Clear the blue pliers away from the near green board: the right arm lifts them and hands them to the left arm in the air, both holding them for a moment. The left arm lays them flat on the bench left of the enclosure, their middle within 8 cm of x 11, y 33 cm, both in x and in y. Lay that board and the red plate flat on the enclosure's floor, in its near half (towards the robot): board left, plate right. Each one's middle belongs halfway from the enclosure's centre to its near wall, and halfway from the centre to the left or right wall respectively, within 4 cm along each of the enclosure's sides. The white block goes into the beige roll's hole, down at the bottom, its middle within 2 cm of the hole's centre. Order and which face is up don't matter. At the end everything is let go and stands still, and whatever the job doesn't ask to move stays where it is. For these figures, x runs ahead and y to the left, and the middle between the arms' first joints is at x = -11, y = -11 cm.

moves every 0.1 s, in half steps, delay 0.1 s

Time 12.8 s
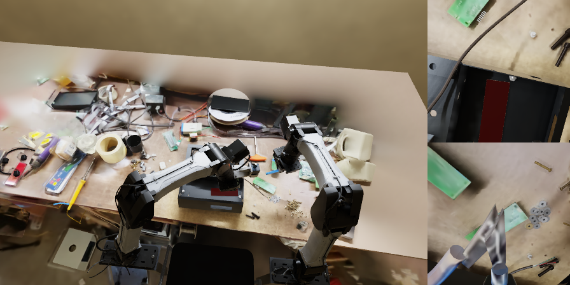C558 R569711351496600495534497406009 L524712338540592505518498402040

L611412532524474404495
L616408535526476407500
L623406534528480411500
L626418540526484425500
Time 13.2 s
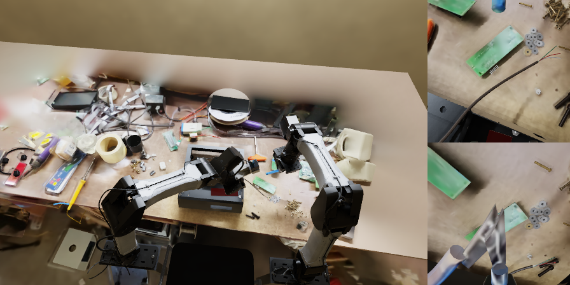C558 R569711351496600495534497406009 L538711340568570520531497405036

L621432548524488439500
L601456547518492458500
L579478540511494473500
L566468533511496479500
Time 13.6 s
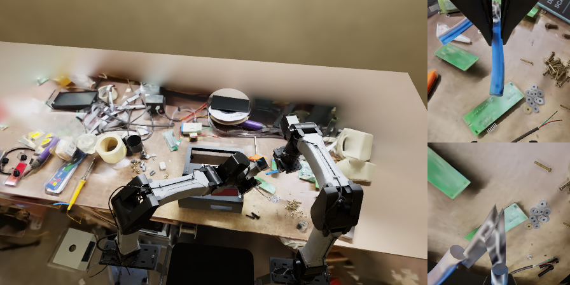C558 R570711351496600495534497406009 L549714344575561525534496406036

L561458528513498479500
L557458525512500481500
L551466525510500483500
L540468519508500485500
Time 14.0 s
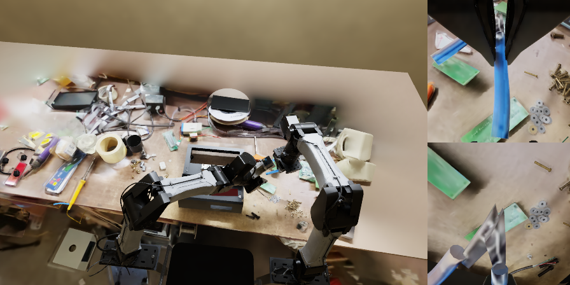C558 R570711351496600495534497406009 L555714347577558527535497406036

L530464516508500485500
L526458513508500485500
L526456513510500485500
L525456513510500485500
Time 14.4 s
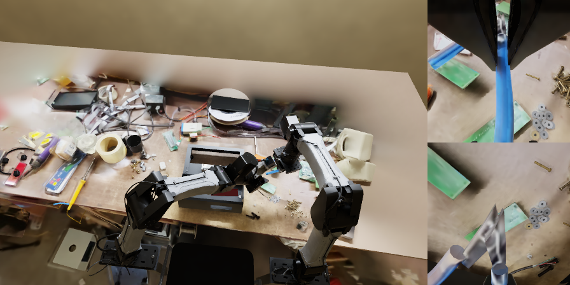C558 R570711351496600495534497406009 L555715347577558527535497406036

L525456511510500485500
L521462511508500487500
L513476506505500491500
L506490503
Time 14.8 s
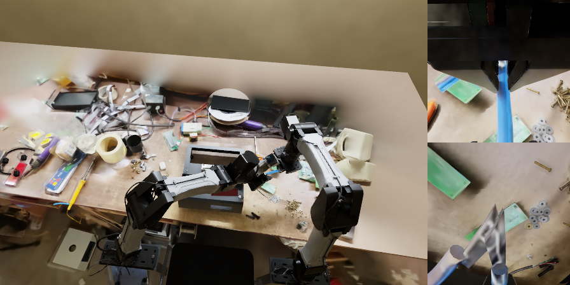C558 R570711351496600495534497406009 L558709349580552529535498406036

hold
L500504500
L498506500
L498506500
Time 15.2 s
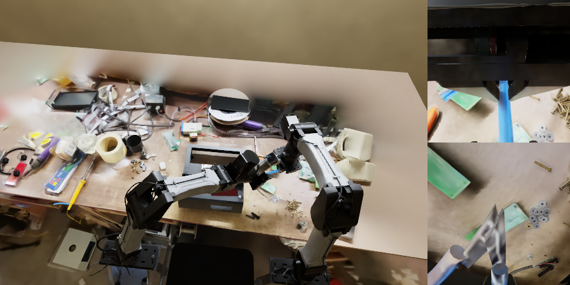C558 R570711351496600495534497406009 L559709349581551529535499406036

hold
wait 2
L499502496500500502491
L501502494500500502491
L501502494500500502469
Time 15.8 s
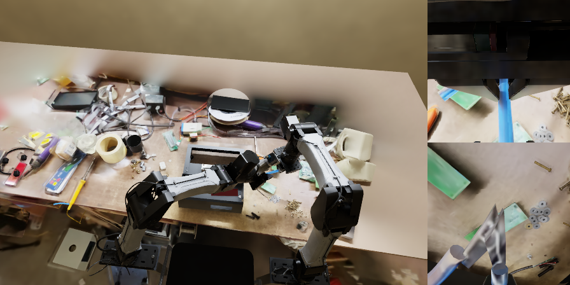C558 R569711351496600495534497406009 L559709349581551529535499406028

L499502494500500502473
L498502498498500502490
L498502498498500502492
L498502498498500502492
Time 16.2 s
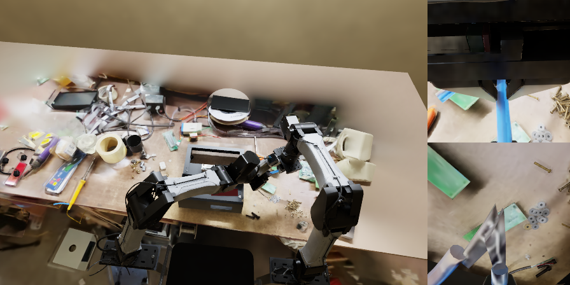C558 R570711351496600495536497407009 L559709348581552529535499406010

L498502498498500502492
hold
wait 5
R500500502502504500518
R500500502502504500518
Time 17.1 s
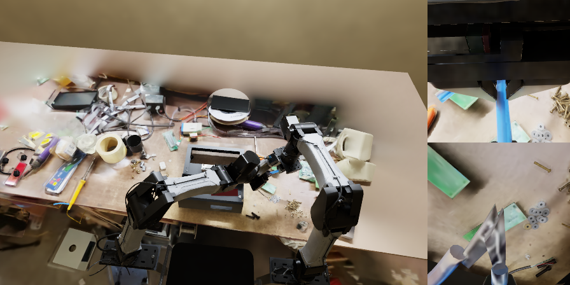C558 R569711351496600495535497406012 L559710348580552529535498406010

R500500502502502500515
L501494504
R501498496500492500500 L503490504506502497492
R501498496500492500500 L503490504506502497492
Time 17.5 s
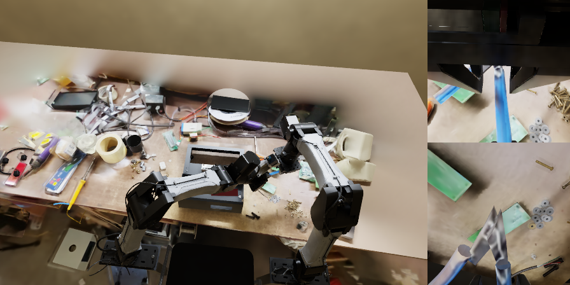C558 R569711351495600496531497405026 L558711347579554528535497406009

R504482497500492500500 L503490504504502497492
R508466499500494500500 L503490504504500497492
R528454506500486500500 L503492504504500497492
R545446514500476500500 L504492502
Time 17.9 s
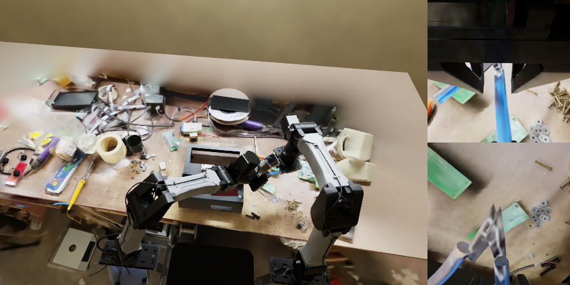C558 R570706353495600498536500407026 L559710348580553528535497406009

R549468508496458498500 L484492496
R548496502493444493500 L465492487
R531520496491426489500 L429488475
R520524499498416488500 L402472465
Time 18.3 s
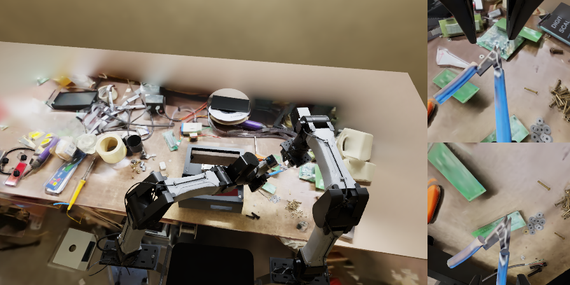C558 R575702354497600499554501416026 L555714346579555528535498406009

R512524500502414488506 L373452468503496494492
R506526499504416488506 L358446476505492491492
R501516504509418491506 L343462484503486490492
R495508505515418492500 L341482486501484494492
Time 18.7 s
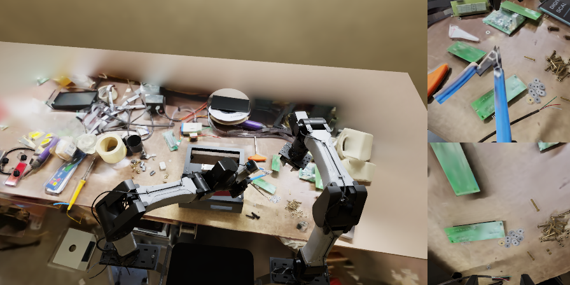C558 R577708352502600497585497447034 L529708340578553534540499409009

R489502507519418494500 L341494486501484496492
R487504506519418494500 L343498486500484498492
R487506508519420496506 L341500482498484498492
R485508508519420496506 L340506477496484501492
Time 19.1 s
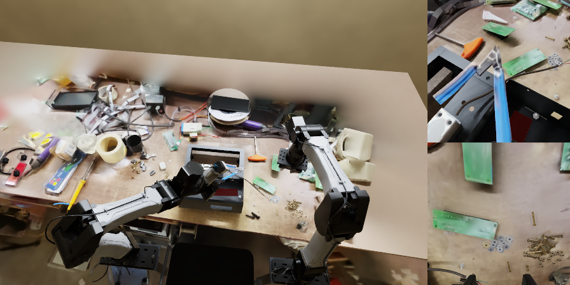C558 R575710350503600503597498477037 L506706340575550543550500413009

R483508508518420498505 L336518473494486503492
R481506510520418501500 L337530467489488507492
R479506509520418503500 L337538463487490506492
R477506507520418505500 L344542456485492508492
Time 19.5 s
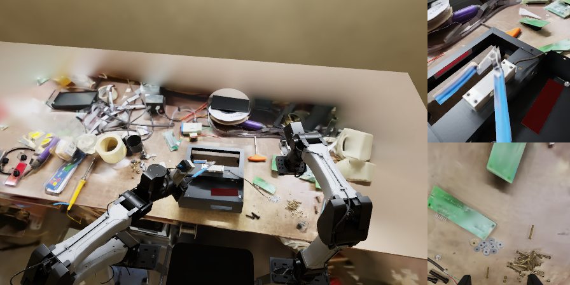C558 R574712347502600509599497514042 L478703341568546556563502422009

R473506507519418507506 L357552437483504506492
R471506506517418508506 L374560417481518506492
R469506506517418510506 L381562420482516502492
R469506504517420512500 L388554427485512494492
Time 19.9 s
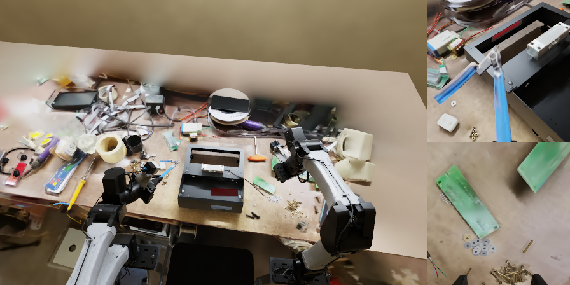C558 R572715346495599513587498550048 L448708339556552564573506432009

R471506502515426512500 L393538442495508491492
R475504503512432514500 L394522458505506491492
R479502503511444511500 L397522467509504491492
R484502502509456511500 L394520474513498492492
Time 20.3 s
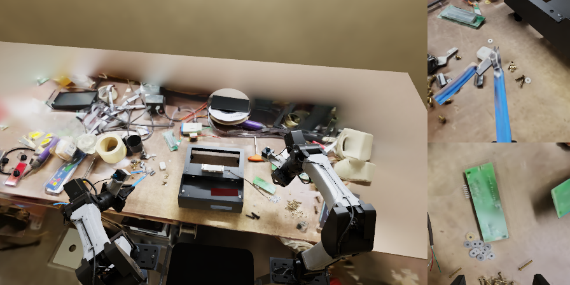C558 R569717345487598513566498575050 L421718334549558565579500439009

R488502502507466511500 L394522480513492492492
R490500503507472511500 L391520488513486492492
R491498505505480509500 L416536493511488489492
R491498505503488508500 L436550496511488489492
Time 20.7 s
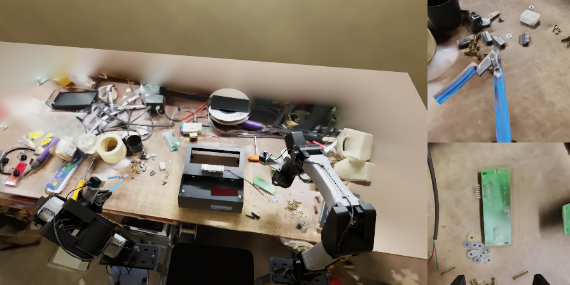C558 R568717345483598513554498584050 L397727332542557570585503447009

R493496505503494508500 L476556497508492487492
R493496505503496508500 L496552498508494485492
R495498505503498508500 L514538500506496483492
R495498505501498506500 L527532495505496478492
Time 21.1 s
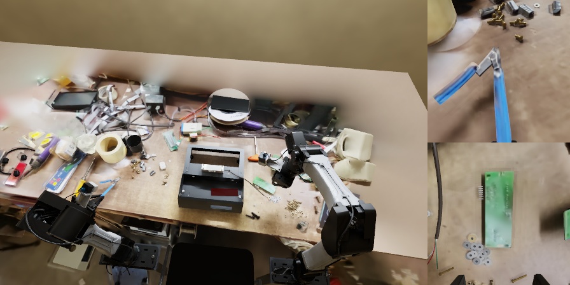C558 R568717345481597513552499585050 L392737332540557572585506448009

R498498504 L533522494503496478492
L537518493503496476492
L537506493503494474492
L536502490499496476492
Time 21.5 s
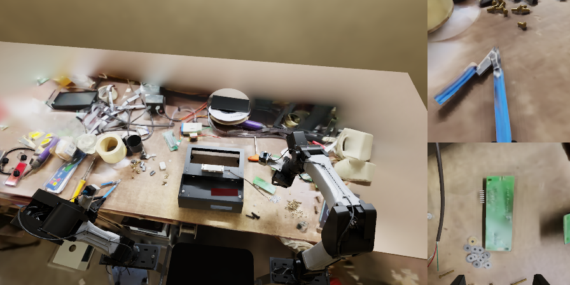C558 R567717345479597513551500586050 L392741333540555573585507448009

L536500488497496477492
L536498488497496477492
L536498486495496477492
L536498486495496475492
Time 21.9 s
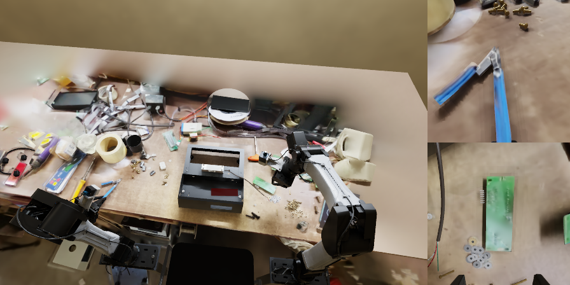C558 R567717345479597513551500586050 L392741333540554574585508448009

L534498488495496477492
L530496490495498479492
L523496491496498483492
L515494496498500488492
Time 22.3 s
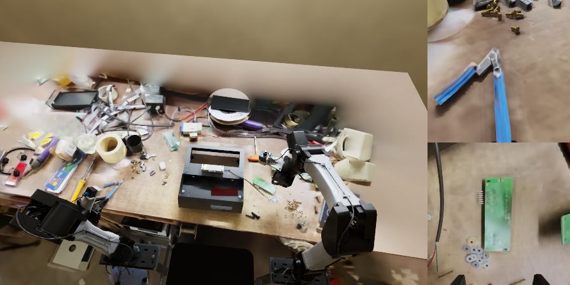C558 R567717346479597514551499586050 L395741332543552573586501449009

L508494497499500494492
L504496501
L498496502
L496496503
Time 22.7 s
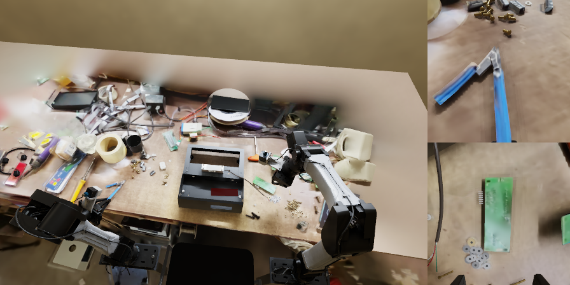C558 R567717346479597513551499586050 L397741331545552573586497449009

L496498503
L496498503
L496498503
L496498503
L496498503
L496498503
L496498503
L496498503
L496498501
L496498501
L496498501
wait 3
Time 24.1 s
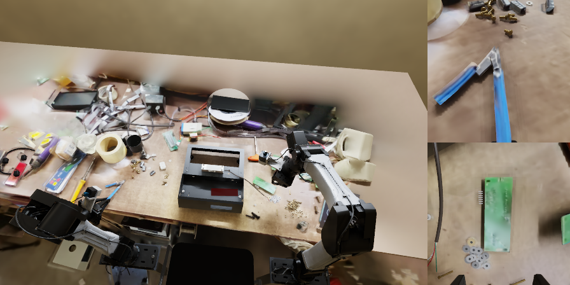C558 R567717346479597514551499586050 L396741331545552573586498449009

hold
L500498500500500500519
L500498500500500500519
L500498500500500500515
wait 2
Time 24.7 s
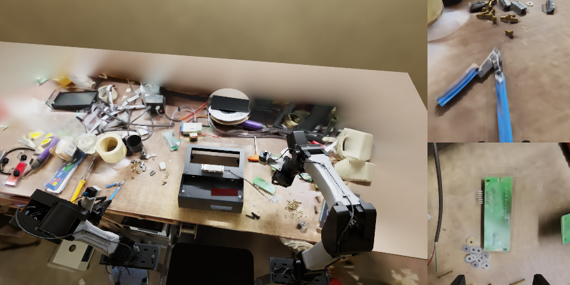C558 R567717346479597514551499586050 L396741331545552573586498449026

hold
L499482494
L496466487
L500436488496500501500
L509416489492500501500
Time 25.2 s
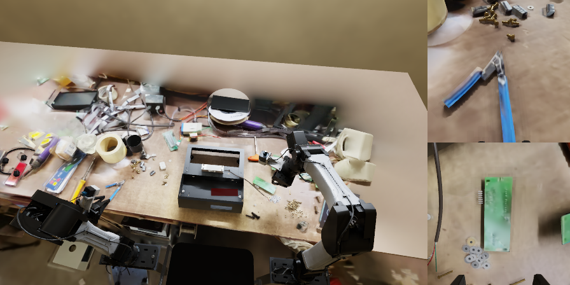C558 R567717346479597514551499586050 L394736331543552574586501450026

L543402510479498503500
L569400529467496504500
L599424545458482501500
L605452548454460496500
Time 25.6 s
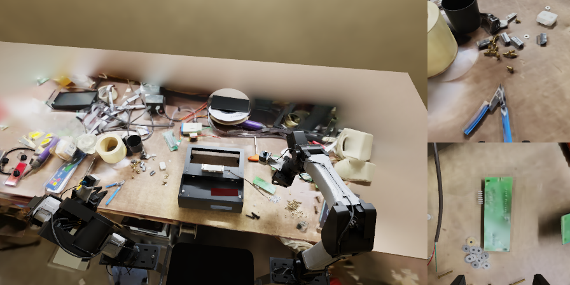C558 R567717346479597514551499586050 L406715338539561569583509445026

L595492544452436494506
L581518547455418492506
L572528556458406497506
L568522565464398501500
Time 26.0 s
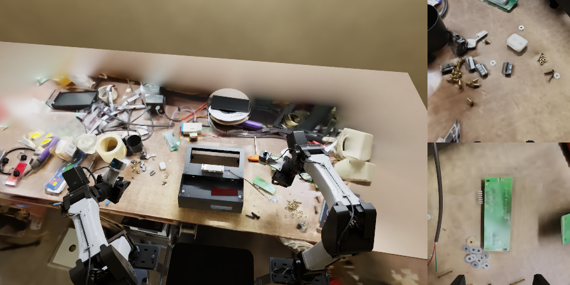C558 R567717346479597514551499586050 L425714341532573560589498454033

L565516573469390506505
L560508580477384509500
R495516505502502500500 L553498593485376510505
R493530509504504501500 L547494603495372507500
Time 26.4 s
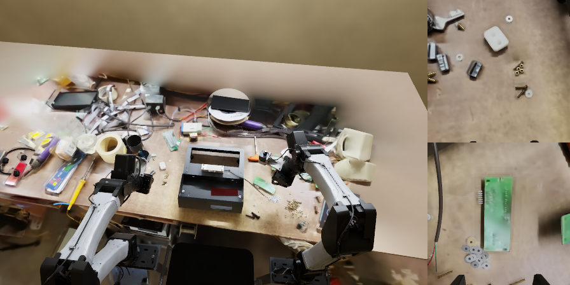C558 R567717346479597514552499586050 L444719346512588547599495484039

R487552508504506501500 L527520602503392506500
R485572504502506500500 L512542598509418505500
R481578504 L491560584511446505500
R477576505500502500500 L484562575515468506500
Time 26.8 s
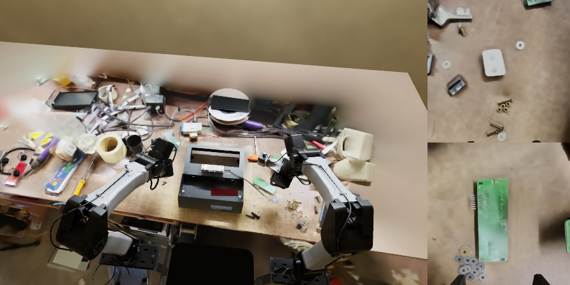C558 R567727347480597515554499584050 L451728358492592539597499524040

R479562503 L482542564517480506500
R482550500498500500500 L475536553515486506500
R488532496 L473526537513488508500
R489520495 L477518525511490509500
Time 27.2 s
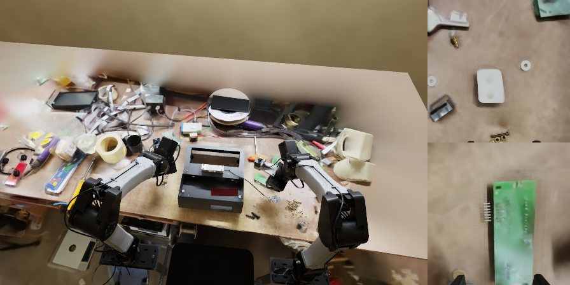C558 R565733348480597515555498584050 L451733363491591541596497528040

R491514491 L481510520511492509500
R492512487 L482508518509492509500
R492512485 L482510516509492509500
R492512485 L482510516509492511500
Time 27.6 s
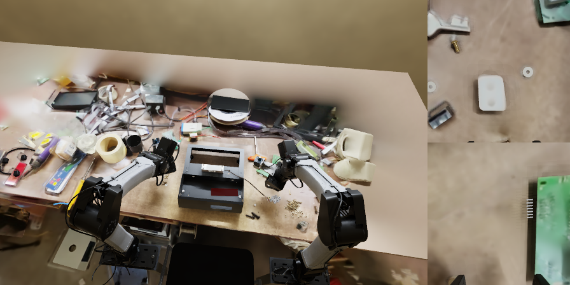C558 R565734348480597515555498584050 L451733364491590542596497528040

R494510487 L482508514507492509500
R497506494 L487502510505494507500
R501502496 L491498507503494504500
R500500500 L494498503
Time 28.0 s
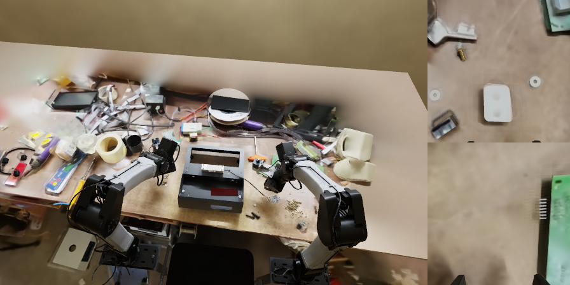C558 R564735347480597514554499584050 L449734365486589544595499530040

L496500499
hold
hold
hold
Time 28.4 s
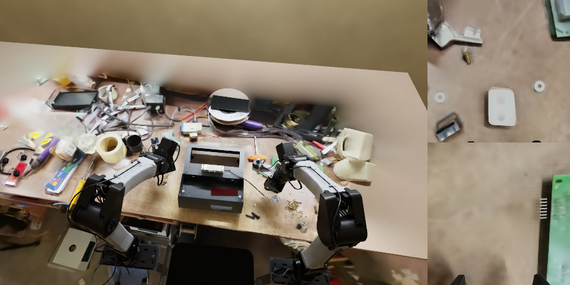C558 R564735347480597514554500584050 L449734365485588545595500532040

R496498516
R492496531
R486490563502498502500
R481482586
R479480588
R478482576
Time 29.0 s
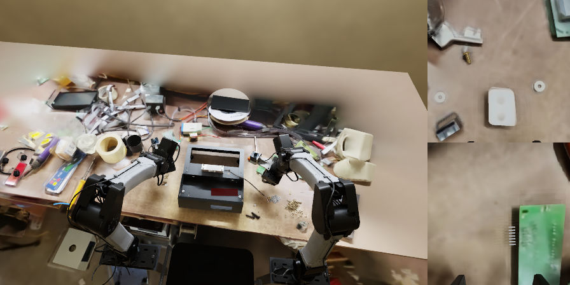C558 R562734359479596516554497584050 L449734365485588545595500532040

R483486552498498502500
R487490537
R494492515
R495494505
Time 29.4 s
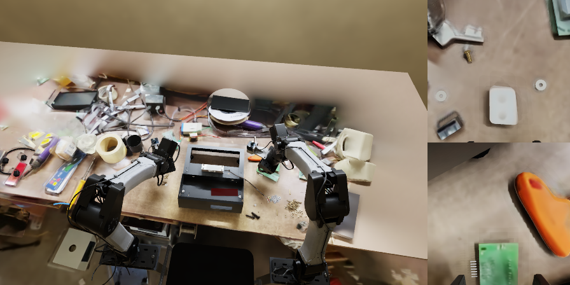C558 R560733368479596517554497584050 L448734365485589544595500532040

R496494498
R496494499
R496494501
R498494504
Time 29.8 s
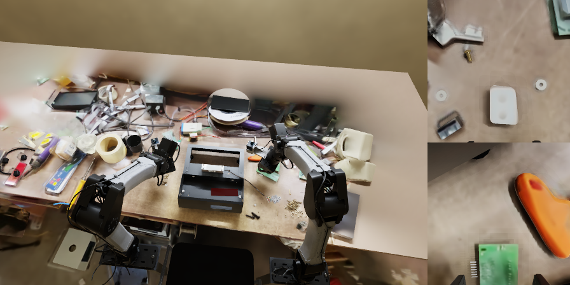C558 R560733367479597515553498584050 L448734365485589544595500532040

R498496504
hold
hold
hold
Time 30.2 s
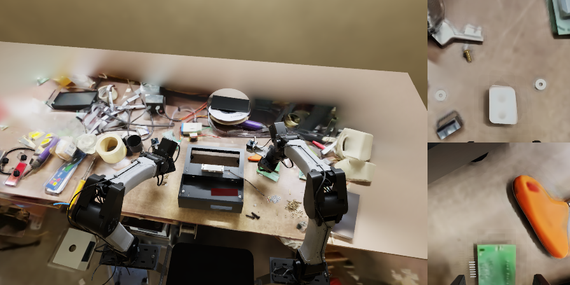C558 R560733367479597515553498584050 L449734365485589544595500532040

hold
hold
hold
hold
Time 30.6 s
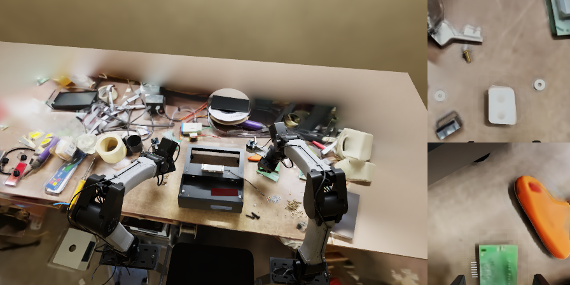C558 R559732367479597515553499585050 L449734365486589544595500531040

hold
R495516505502500500500 L501512510502502500500
R491532509504500501500 L499524520
R487544508 L499532524
R485550504 L499532524
